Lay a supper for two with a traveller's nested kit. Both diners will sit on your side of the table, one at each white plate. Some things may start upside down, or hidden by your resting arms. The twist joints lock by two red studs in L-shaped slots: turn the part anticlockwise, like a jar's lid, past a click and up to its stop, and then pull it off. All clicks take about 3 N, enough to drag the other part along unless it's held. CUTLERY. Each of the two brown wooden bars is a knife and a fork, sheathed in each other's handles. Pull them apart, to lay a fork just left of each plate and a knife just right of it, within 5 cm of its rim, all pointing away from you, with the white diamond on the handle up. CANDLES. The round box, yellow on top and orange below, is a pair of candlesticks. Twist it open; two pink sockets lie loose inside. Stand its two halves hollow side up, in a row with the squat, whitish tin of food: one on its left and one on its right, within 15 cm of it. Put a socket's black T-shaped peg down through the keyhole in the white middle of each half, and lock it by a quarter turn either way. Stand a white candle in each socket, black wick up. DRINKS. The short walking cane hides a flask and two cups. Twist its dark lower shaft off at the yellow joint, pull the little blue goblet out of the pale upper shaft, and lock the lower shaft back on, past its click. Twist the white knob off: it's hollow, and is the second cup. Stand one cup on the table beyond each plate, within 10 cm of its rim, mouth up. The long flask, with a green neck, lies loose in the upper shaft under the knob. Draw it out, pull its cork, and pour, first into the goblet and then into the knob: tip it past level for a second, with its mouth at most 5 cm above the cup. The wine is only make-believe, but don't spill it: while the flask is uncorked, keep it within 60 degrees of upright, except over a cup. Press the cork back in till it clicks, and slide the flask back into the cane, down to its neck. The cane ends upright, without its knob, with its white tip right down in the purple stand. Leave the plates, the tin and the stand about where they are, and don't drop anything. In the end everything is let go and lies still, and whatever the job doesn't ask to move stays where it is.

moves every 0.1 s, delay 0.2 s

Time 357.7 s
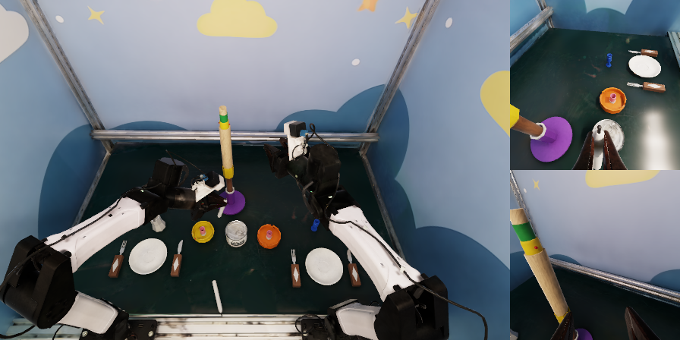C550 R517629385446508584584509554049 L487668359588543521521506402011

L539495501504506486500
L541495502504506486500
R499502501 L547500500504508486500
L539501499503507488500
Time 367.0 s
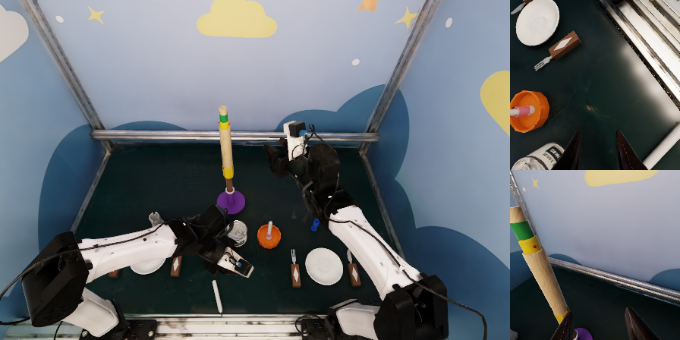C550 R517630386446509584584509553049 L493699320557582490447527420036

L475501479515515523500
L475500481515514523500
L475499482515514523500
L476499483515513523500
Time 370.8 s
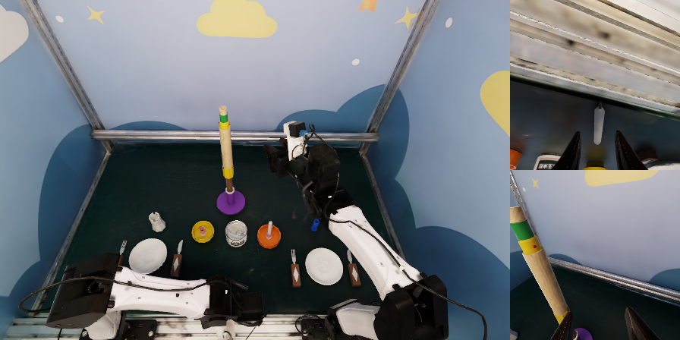C550 R517630386446509584584509553049 L481712298495597522405502469036

L495517504500502501500
L496516504
L496515504
L496515504
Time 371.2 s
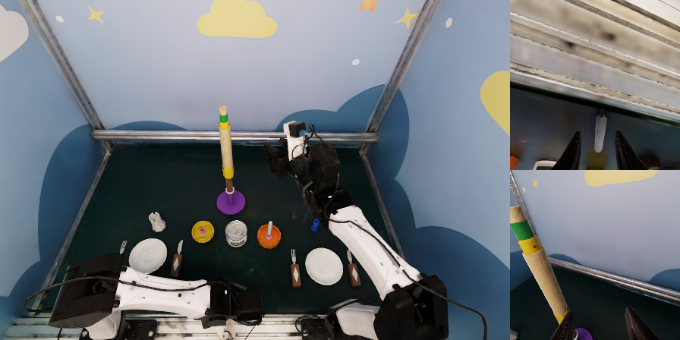C550 R517630386446509584584509553049 L480715299495597522405502468036

L496513503
L497510503
L497507502
L497506502
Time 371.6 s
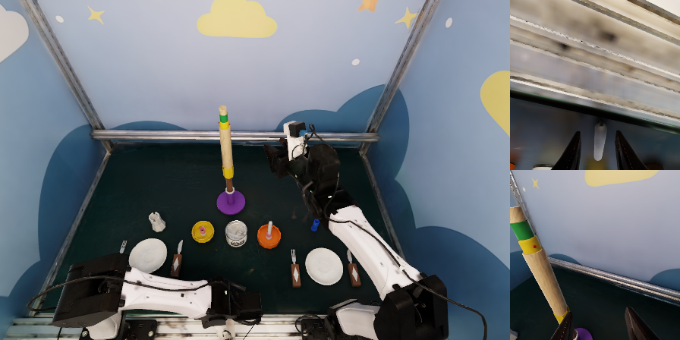C550 R517630386446509584584509553049 L480717299495597522405502469036

L496506502
L496506502
L496505502
L498503501
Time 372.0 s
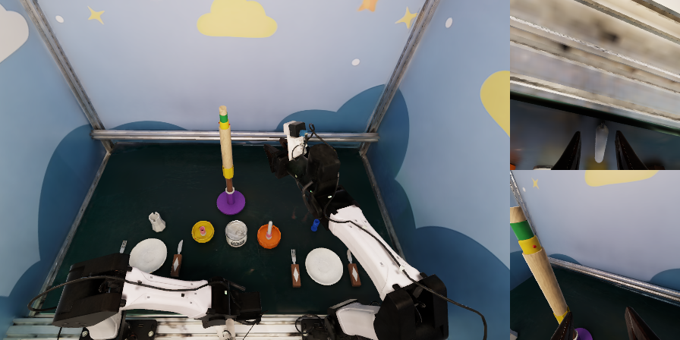C550 R517630386446509584584509553049 L480718300495597522405502469036

hold
hold
hold
hold
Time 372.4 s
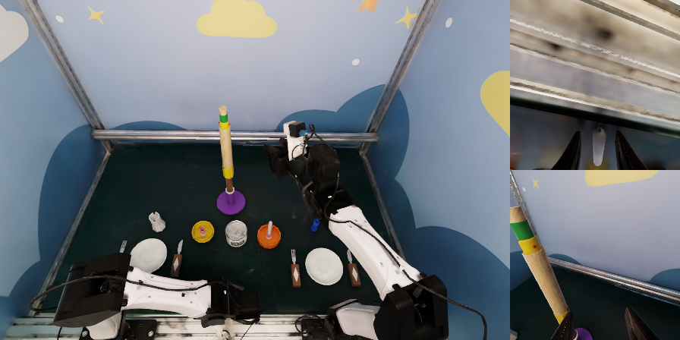C550 R517630386446509584584509553049 L480719300495597522405502470036

hold
L499500500500499501495
L499500500500499501495
L499500500500500501492
L500499500500500501492
L500499500500499500492
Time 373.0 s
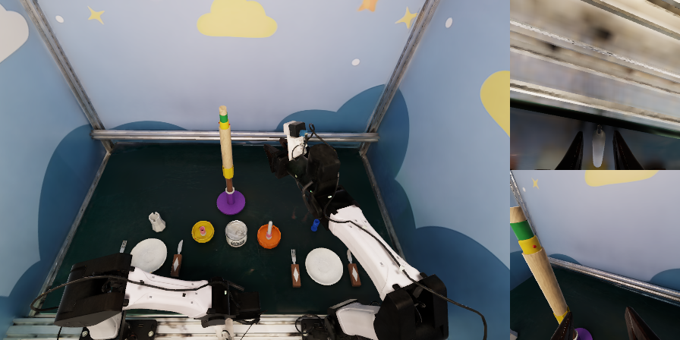C550 R517630386446509584584509553049 L479719300495597522405501470029

L500499500500500500492
L501498500500500500492
L501498500500500500492
L501498500500500500493
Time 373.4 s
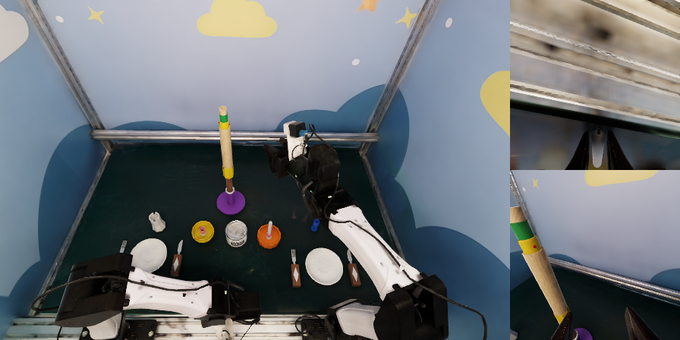C550 R517630386446509584584509553049 L479719300494597522405501470016

L502499500500500500494
L502499500500500499495
L502499500500500499495
L502499500500500499495
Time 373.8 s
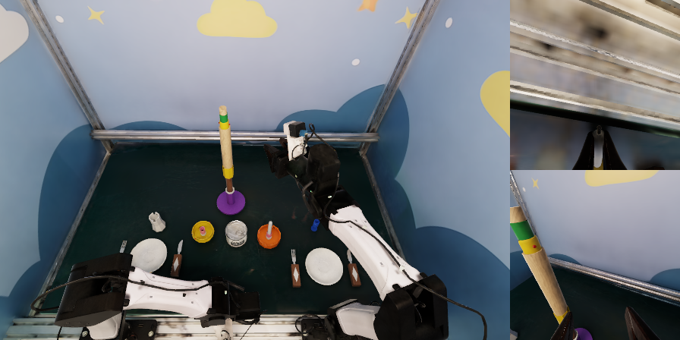C550 R517630386446509584584509553049 L479719300494597522405500470011

L501499500500500499506
hold
hold
hold
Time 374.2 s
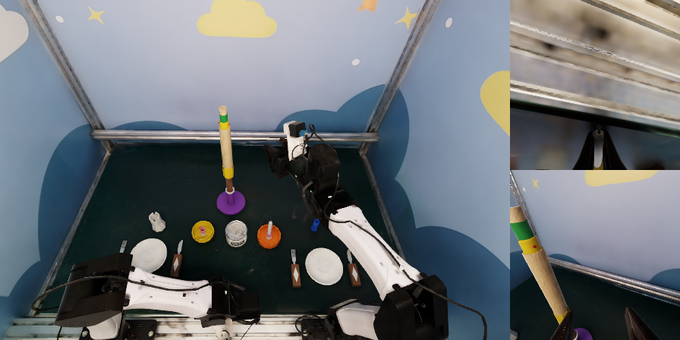C550 R517630386446509584584509553049 L479719300494597522405500470011

L501490500
L501480500
L500465505497496494500
L498452510495493489500
L494453515492490484500
L493462514490490482500
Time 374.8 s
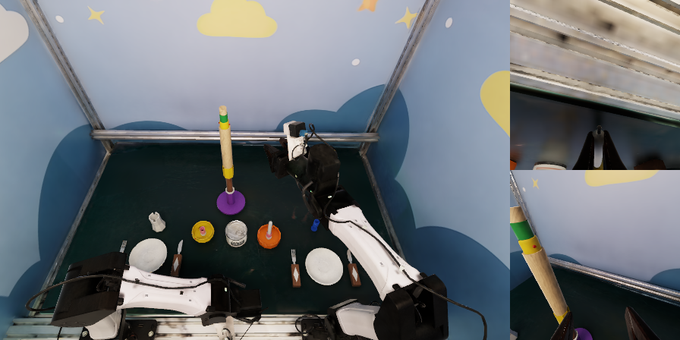C550 R517630386446509584584509553049 L480714301496598522405503468011

L493474511489491481500
L493483508488492481500
L494486509488492480500
L499484511488492478500
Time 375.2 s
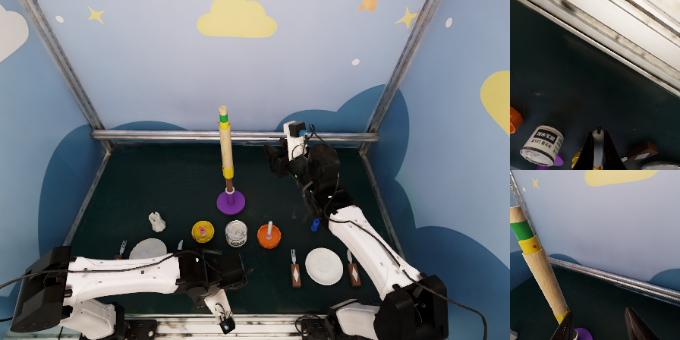C550 R517630386446509584584509553049 L476701309513598515414519452011

L502483513489492476500
L504482513490492475500
L505482513491492474500
L507481513491492474500
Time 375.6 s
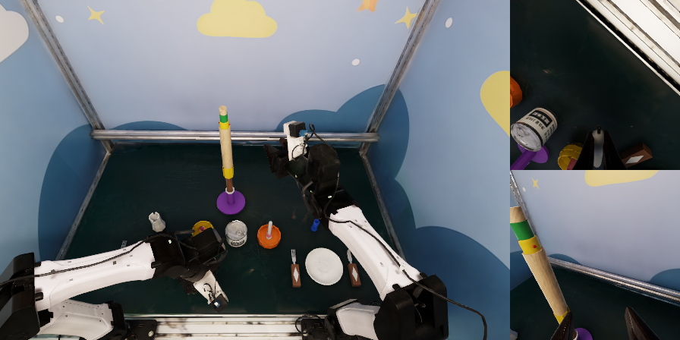C550 R517630386446509584584509553049 L473696315528596509426528439011

L508481514492492473500
L509480514492491473500
L509479515493491473500
L510477516493491472500
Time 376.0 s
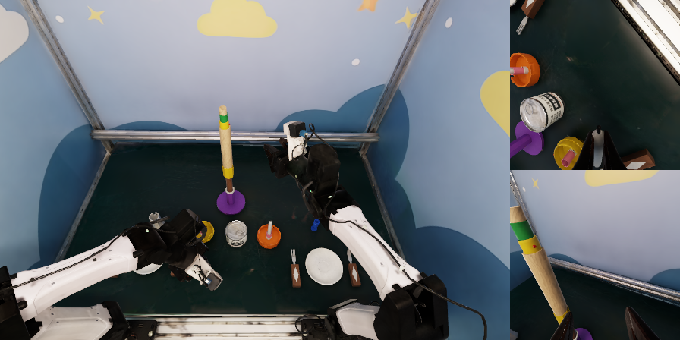C550 R517630386446509584584509553049 L471692322548588508445537425011

L510476518493490471500
L510475519494490471500
L509473520494491471500
L509471522495491471500
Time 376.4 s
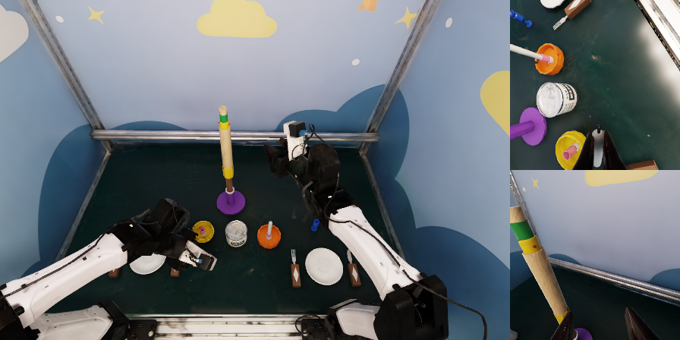C550 R517630386446509584584509553049 L469689328561578510463540416011

L507471524496491470500
L505472524497491471500
L504472525498491471500
L503470526499492471500
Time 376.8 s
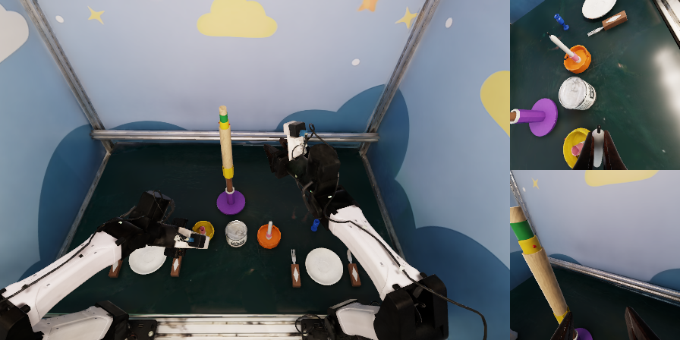C550 R517630386446509584584509553049 L468684338576562518490539409011

L502471526499492472500
L500473525498491472500
L498478523496491473500
L496480522495490474500
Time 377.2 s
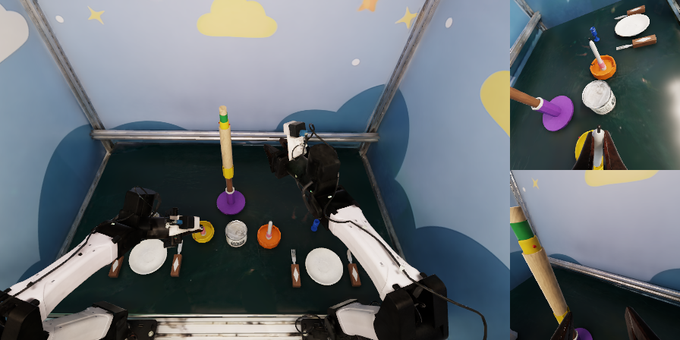C550 R517630386446509584584509553049 L465679347584546528513535407011

L495483522495490475500
L495484521495490475500
L498492517496493478500
L500496512499495482500
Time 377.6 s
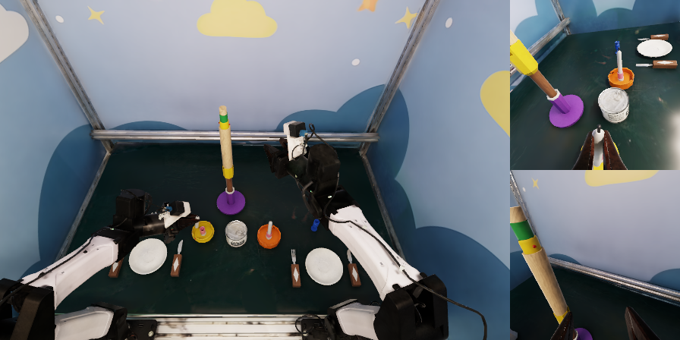C550 R517630386446509584584509553049 L462680353587534537532521408011

L502497508502498486500
L503495504505500490500
L503493502506501493500
L503493500506502495500
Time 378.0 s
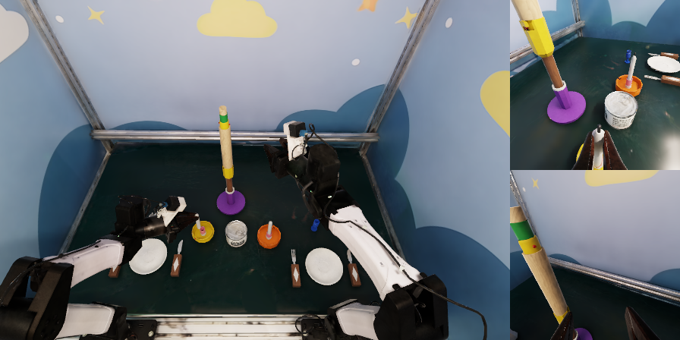C550 R517630386446509584584509553049 L461685358587525543543506410011

L503496498506503496500
L502499497505503496500
L502501496504503497500
L502500496504503497500
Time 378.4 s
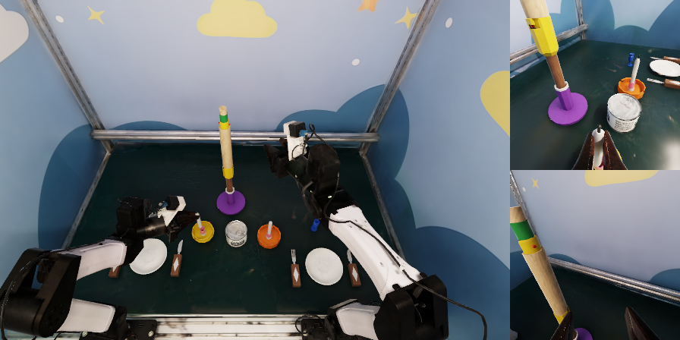C550 R517630386446509584584509553049 L461686359587524544544505410011

L503496497505503497500
L503494497506503497500
L503493496506503497500
L503493495505503498500
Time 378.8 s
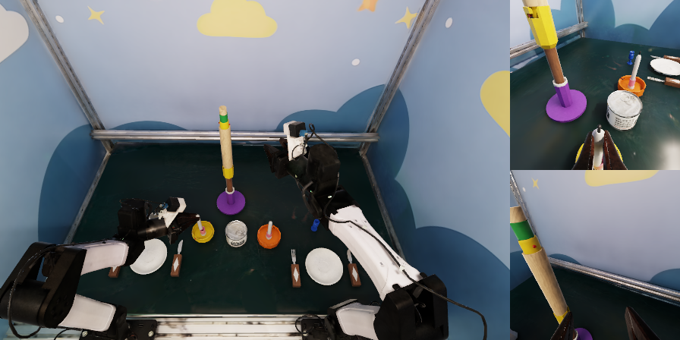C550 R517630386446509584584509553049 L461688359587524544544504410011

L503493495505503498500
L503493496505503498500
L502493496505503498500
L502493497504503498500
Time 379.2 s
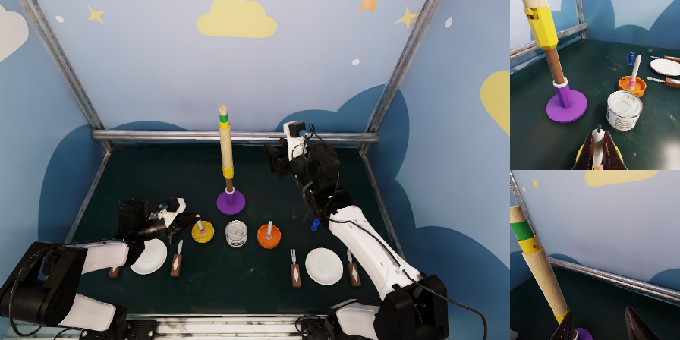C550 R517630386446509584584509553049 L461688358587522544544504410011

L501495499503502499500
L501497500
hold
hold
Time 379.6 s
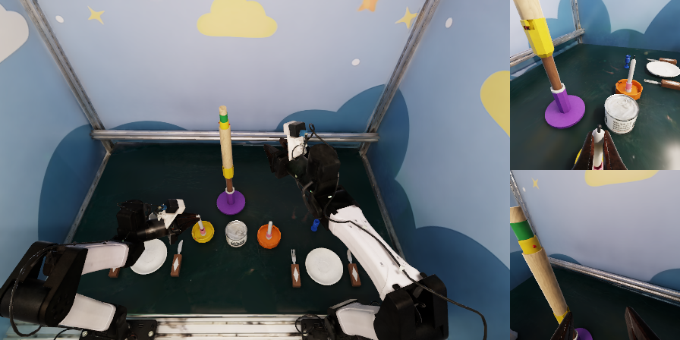C550 R517630386446509584584509553049 L461686358589519542541507409011

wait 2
L499501500
hold
L499502500
L499504500498499500500
L500507501497499501500
L500511502496499501500
L500513503495499501500
L500513504495499501500
L500508504497499501500
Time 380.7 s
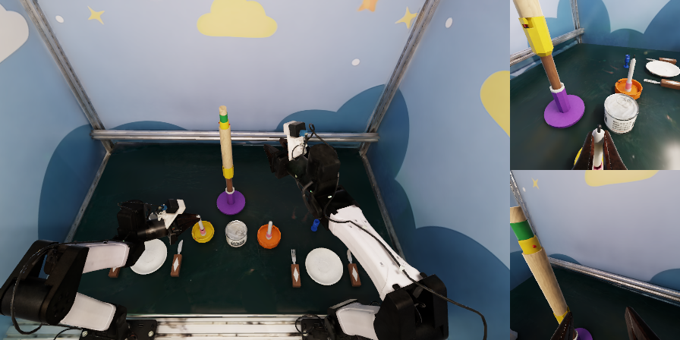C550 R517630386446509584584509553049 L461688358589521541541504409011

L500507504497499501500
L500507505
L500506505497499501500
L500505506
